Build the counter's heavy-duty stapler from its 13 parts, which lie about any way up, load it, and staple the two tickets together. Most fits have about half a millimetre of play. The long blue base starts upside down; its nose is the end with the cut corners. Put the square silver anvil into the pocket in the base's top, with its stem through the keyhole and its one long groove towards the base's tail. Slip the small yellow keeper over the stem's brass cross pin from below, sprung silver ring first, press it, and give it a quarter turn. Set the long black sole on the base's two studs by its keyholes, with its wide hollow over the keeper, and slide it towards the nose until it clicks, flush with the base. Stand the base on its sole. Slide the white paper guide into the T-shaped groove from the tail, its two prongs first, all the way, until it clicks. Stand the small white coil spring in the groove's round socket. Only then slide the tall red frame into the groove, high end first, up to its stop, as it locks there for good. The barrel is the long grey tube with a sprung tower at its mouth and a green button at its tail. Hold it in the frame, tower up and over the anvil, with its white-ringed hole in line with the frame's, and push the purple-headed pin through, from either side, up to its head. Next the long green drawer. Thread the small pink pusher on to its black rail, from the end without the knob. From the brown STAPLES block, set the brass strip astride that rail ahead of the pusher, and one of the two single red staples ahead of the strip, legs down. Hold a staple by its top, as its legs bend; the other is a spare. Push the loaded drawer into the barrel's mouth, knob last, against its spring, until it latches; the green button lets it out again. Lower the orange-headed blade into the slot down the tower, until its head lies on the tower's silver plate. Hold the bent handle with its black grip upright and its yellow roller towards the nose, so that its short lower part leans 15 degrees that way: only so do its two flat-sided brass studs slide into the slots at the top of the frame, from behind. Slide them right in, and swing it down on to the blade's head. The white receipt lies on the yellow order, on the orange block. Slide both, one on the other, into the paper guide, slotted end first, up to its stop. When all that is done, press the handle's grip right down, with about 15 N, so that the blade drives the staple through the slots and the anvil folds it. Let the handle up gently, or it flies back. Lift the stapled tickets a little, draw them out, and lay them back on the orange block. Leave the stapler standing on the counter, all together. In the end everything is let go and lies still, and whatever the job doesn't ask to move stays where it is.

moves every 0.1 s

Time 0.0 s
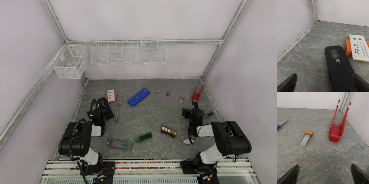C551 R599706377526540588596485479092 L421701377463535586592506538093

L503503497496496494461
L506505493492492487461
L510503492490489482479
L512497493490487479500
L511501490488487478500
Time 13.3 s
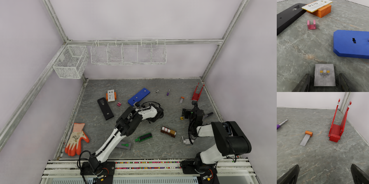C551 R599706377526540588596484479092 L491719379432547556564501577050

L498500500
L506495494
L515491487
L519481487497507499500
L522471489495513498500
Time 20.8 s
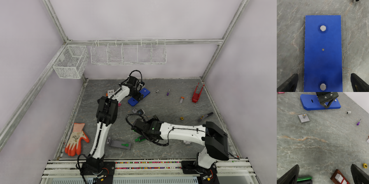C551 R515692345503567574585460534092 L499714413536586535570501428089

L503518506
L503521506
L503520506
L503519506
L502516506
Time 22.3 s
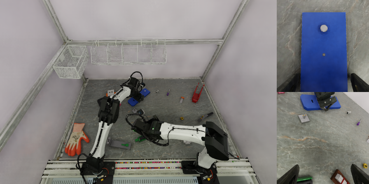C551 R515692345502567574585460534092 L500719415535587535570501428089

hold
hold
L500500500500500500460
L499500500500500500460
L500500500500500500460
L500500499500500500460
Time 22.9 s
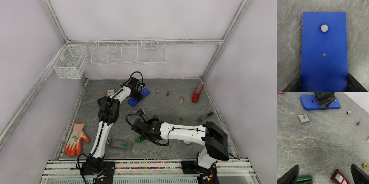C551 R515692345502567574585460534092 L500719415535587535570501428072

L500500499500500500460
L500500499500500500460
L500492497499502500490
L501483494498503500490
L500477491498510500490
L499473488499518499490
L501471484500524498490
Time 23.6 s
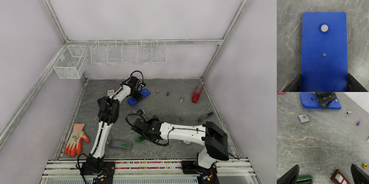C551 R515692345502567574585460534092 L500716413536588530564501423072

L502471479501528497490
L500470474501529496490
L500466471501530496490
L501462468502530495490
L502457466503531494490
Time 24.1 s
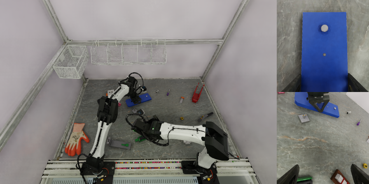C551 R515692345502567574585460534092 L499716404541590514537498407072

L502452464504531493490
L501452461504530493490
L501457457502530493490
L502464453501531494490
L502470451499531494490
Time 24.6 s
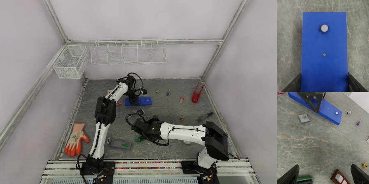C551 R515692345502567574585460534092 L499709395545589504507501400072

L501474449498531495490
L501475449498530494490
L501474450498530494490
L503475451498530494490
L506476452497531494490
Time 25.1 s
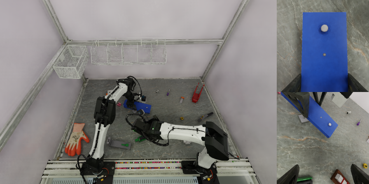C551 R515692345502567574585460534092 L497709383542590488471501404072

L507479453496531494490
L506482455495530494490
L507485463496529494490
L509489469496527494490
L507492475495519495490
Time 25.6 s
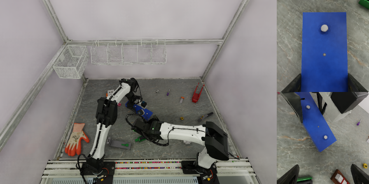C551 R515692345502567574585460534092 L500707375538590477440505420072

L506499477493512496490
L503502479492506497490
L503502482492503498490
L504502483492502498490
L504504481491502498490
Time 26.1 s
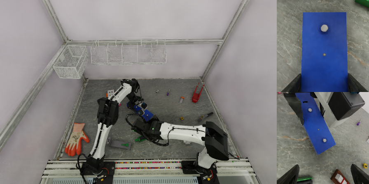C551 R515692345502567574585460534092 L501708374537590476435506424072

L504506480491502498490
L504506480490501499490
L503504480490501499490
L502502481491501498490
L501500481491501498490
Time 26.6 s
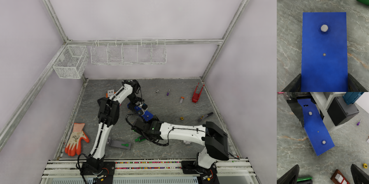C551 R515692345502567574585460534092 L502711374537589475435505424072

L501498482491501498490
L501497481491501498490
L501497481491500498490
L501497482491500498490
L501497484493500499490
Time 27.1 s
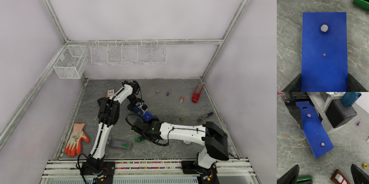C551 R515692345502567574585460534092 L502711372537588472435503424072

L501495489495500499490
L501496494
L500496497
L500497500
L500498502
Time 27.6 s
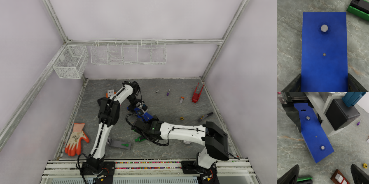C551 R515692345502567574585460534092 L502711369538586467435500424072

L500498502
L500498502
L500498502
L500498502
L500498502
L500498502
L500498502
L500498502
L501501502
L502503502
L503505502
L504507502
L504508502
L504510501501501500490
L503510501
L502509500
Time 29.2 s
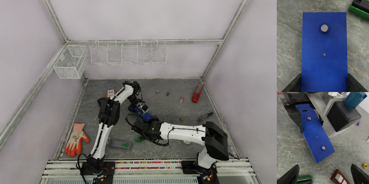C551 R514692345502567574585460534092 L503711369538587468434501425072

L501509500
L501509500
L500509500
L500509500
L500509500
L500508499
L500506499
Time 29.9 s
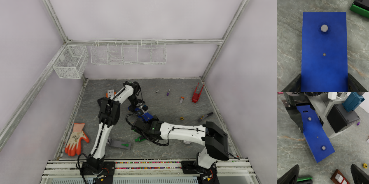C551 R514692345502567574585460534092 L503711369538587468434502425072

L499506499
L499505499
L499503499
hold
hold
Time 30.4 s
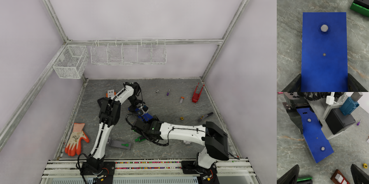C551 R514692345502567574585460534092 L503713369538587467434501425072

hold
L499501501
L500503501
L500505501
L500506501
L499506501
L499506501
L500506501
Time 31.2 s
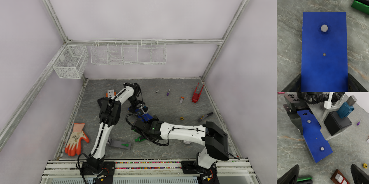C551 R514692345502567574585460534092 L503715369538587467434501425072

L500506501
L500506501
L499506501
L499505501
L500505501
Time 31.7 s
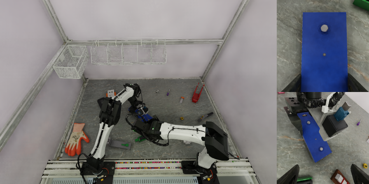C551 R514692345502567574585460534092 L503717369538587467434501425072

L500505501
L500506501
L499506500
L499506500
L499504500
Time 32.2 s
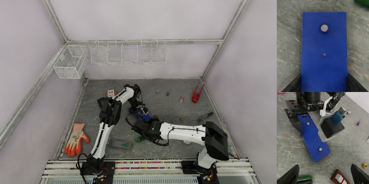C551 R514692345502567574585460534092 L503718369538587467434501425072

L500502501
hold
hold
L499501501501500501519
L499501501500500501519
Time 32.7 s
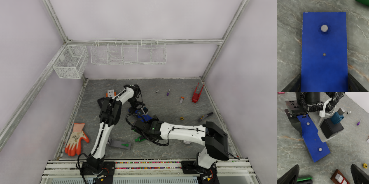C551 R514692345502567574585460534092 L503719369538587467434501425080

L500500500500500501517
L499500501
L499500501
L499500501
R507502502499499501460 L494491502
R514504505497499503460 L488482504498500501500
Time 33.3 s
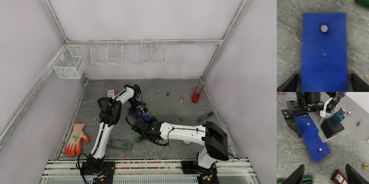C551 R515693345502568574585460535063 L503718369538587467434500425089

R528507506495500504469 L486473510499495499500
R539507508494501506489 L485469515500491496500
R538505507495501506494 L484472514500489496500
R537505505495500507500 L484469515502487493500
R536506505494499507500 L485463517506486491500
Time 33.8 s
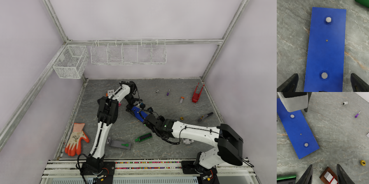C551 R530695348501572569588467534042 L498713374542586470441501419089

R538507504494498507500 L485459518508485489500
R539507505494498506500 L482461517509484489500
R537508503494497506500 L480467516509484489500
R537509502493497506500 L479473512509484489500
R523508500495497505500 L487478511508488491500
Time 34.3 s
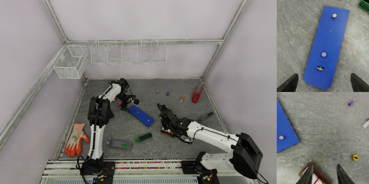C551 R548697350499577563591475532042 L489705377553583483458509410089

R523508501495496505500 L486480509509488491500
R525509501495496506500 L484481509510488490500
R535511503494497506500 L477483504510486490500
R538511504494497507500 L473483505511485489500
R534512505494496507500 L473485505513484489500
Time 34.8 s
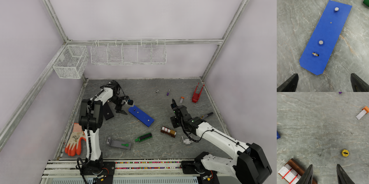C551 R564700352496582558594483530042 L479705375560580495474514405089

R531513505494495508500 L475488504513485489500
R529515506495494508500 L473493500514485489500
R527516508495494509500 L471496498515484488500
R519515507496493508500 L475495499515486490500
R513516507496493507500 L479495501515488491500
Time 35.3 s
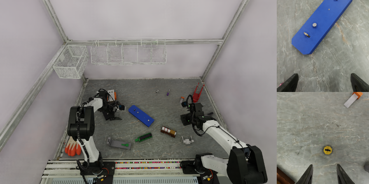C551 R579705356493585551596492527042 L468709368566574510494519402089

R507513507498493507500 L484494505516490492500
R506511509499494507500 L485495502515491493500
R503506508500496506500 L489492505513493494500
R500505509502497504500 L491490507513495495500
R497503509503498503500 L493490507513495496500
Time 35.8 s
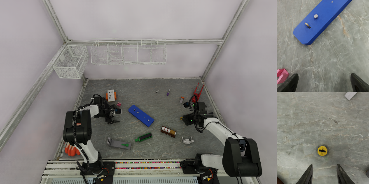C551 R584710357488588547596498529042 L462713365568569524506527404089

R498503510503499503500 L492492503511495496500
R499504508502499503500 L493492503510496496500
R498503506502499503500 L494489507510497497500
R497504505501499502500 L496490506509498497500
R496505504 L496491504508498497500
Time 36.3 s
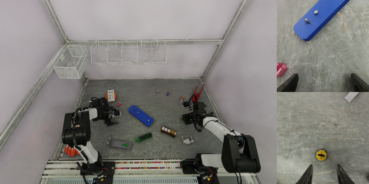C551 R584712359487587547596498529042 L460715364568567528510530405089

R495508503500499502500 L496492502507498497500
R497508502 L496492502507498498500
R497506501 L497490504507498498500
R497504500 L498488505507498498500
R497504499 L498488506507499498500
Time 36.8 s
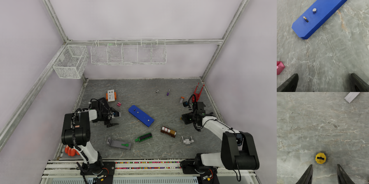C551 R584713360487587547596498529042 L459716363568567529511530405089

R497504498 L498488506507499498500
R497505498 L498488506506499498500
R497505497 L498488506506499498500
R497505497 L499490505505499499500
R497503497 L500494503504500499500
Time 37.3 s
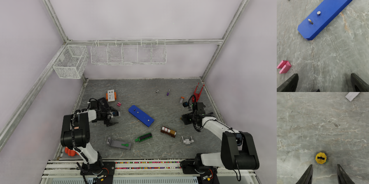C551 R583714360487587547596498530042 L459714364569565533512534407089

R497501499 L500498501
hold
hold
hold
hold
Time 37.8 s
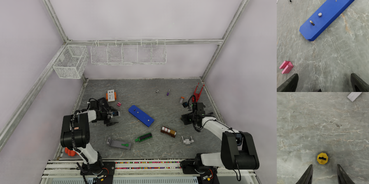C551 R583714360486587548595499530042 L459713364569564534513535407089

hold
R501498497499492501500
R501496494498483501500
R501493493498475500500
R503489494499472499500
R501486497501470500500
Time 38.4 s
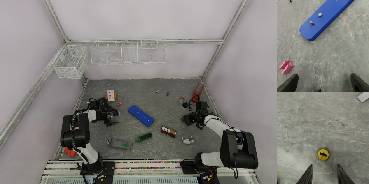C551 R584714358477587543590501544042 L459713364569564534513535407089

R500486496501469500500
R499490497501469499500
R499492498501468499500
R497497499501476499500
R495500500501483499500
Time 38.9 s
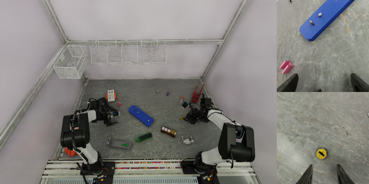C551 R585711360466587536571499570042 L459713364569564534513536407089

R494502500501489500500
R496500500500493500500
R496501501500495501500
R495502501500496501500
R495503501499497501500
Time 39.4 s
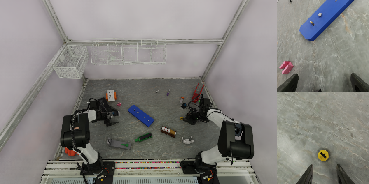C551 R584713360464587533566499575042 L459713364569564534512536407089

R495503501
R496501500
R498500499
R498499499
R498499498
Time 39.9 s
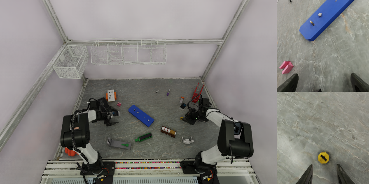C551 R583714360463587533565499576042 L459713364569564534512536407089

R498499498
R498499498
R498499498
R499499498
R499499498
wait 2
R500498502
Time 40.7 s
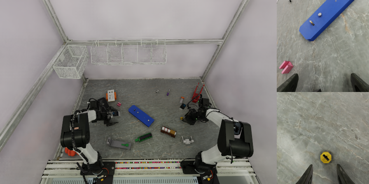C551 R583714359462587531565501576042 L459713364569564534512535407089

R501498502
hold
hold
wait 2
R499504503
R498507506501501500500
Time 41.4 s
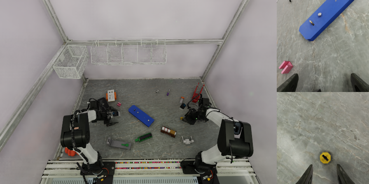C551 R583714359462587531564501577042 L459713364569564534512535407089

R497509508
R497507509503502499500
R497507507
R498508504501502500500
R498512500
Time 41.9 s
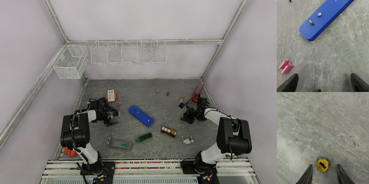C551 R581716362462586533564499577042 L459713364569564534512535407089

R498513497
R498510496
R499507497
R500506497
R500506497
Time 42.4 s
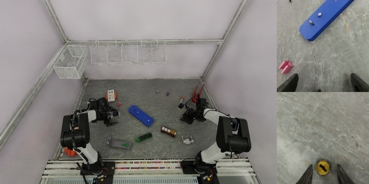C551 R581718363461586533564499577042 L459713364569564534512535407089

R500506496
R500505497
R501503499
R501502500
R502501500
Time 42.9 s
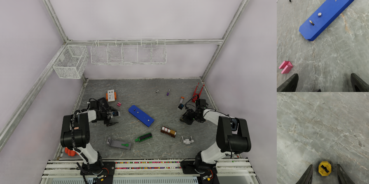C551 R580719362462586533565500576042 L459713364569564534512535407089

R501501499
hold
hold
hold
hold
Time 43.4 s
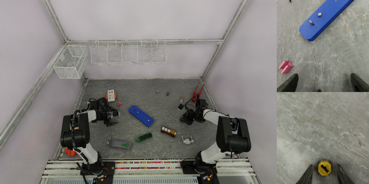C551 R581719362462587533565500576042 L459713364569564534512535407089

R500500499499499500460
R500500500499499500460
R500500500499499500479
R500500500499499500479
R500500500499499500479
R500491498
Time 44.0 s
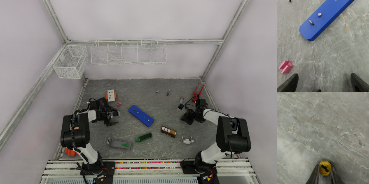C551 R581719362462587532565500576021 L459713364569564534512535407089

R500483496498501500490
R487477500499496500490
R474471506501492500490
R471472508503491500490
R468475508502492500490
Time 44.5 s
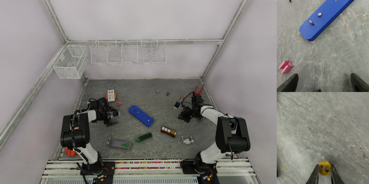C551 R573713362460588526557502582021 L459713364569564534512535407089

R468479507501492500490
R462478510501491500490
R474484509501495501490
R474489508500496501490
R471490507500495500490
